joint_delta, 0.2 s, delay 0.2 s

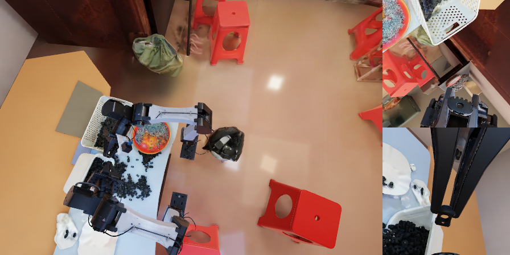R joints 8 73 72 -32 -59 -82, 299 -11 340, 31 91 -27, 63 2 78, 22. L joints -12 79 101 -72 40 -93, 273 30 363, 34 -73 -59, 79 -13 61, 9. Camera -53 49 1115, 5 -29 -96, -98 -19 0

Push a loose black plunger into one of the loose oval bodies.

R500500500498502469478 L496503489515503494491
